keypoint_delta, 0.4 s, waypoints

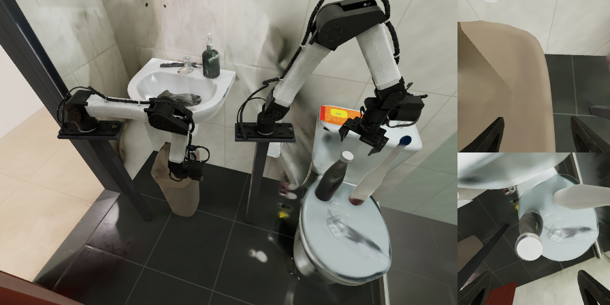R 451 613 535, 7 100 5, 72 -1 -69, 93. L -176 938 671, 15 75 65, 97 1 -23, 75. Camera 600, 0 77 63, 100 0 0

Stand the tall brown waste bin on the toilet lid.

R500500500496500503503500497 L500500500459500509541501490
